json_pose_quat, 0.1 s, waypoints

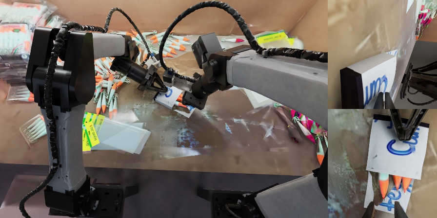R 316 -56 60, 11 34 -93, 94 -34 -1, 24. L 371 22 36, -27 -84 -47, -14 -45 88, 4. Camera 56 -1 549, 42 4 -91, 4 -100 -2
{"right": {"position": [0.316, -0.056, 0.060], "rotation": [0.109, -0.804, -0.566, -0.148], "gripper": 0.024}, "left": {"position": [0.371, 0.022, 0.036], "rotation": [0.509, 0.847, -0.132, -0.081], "gripper": 0.004}}

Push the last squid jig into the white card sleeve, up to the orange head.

{"right": {"position": [0.316, -0.051, 0.045], "rotation": [0.111, -0.804, -0.565, -0.150], "gripper": 0.023}, "left": {"position": [0.365, 0.022, 0.032], "rotation": [0.492, 0.854, -0.141, -0.094]}}
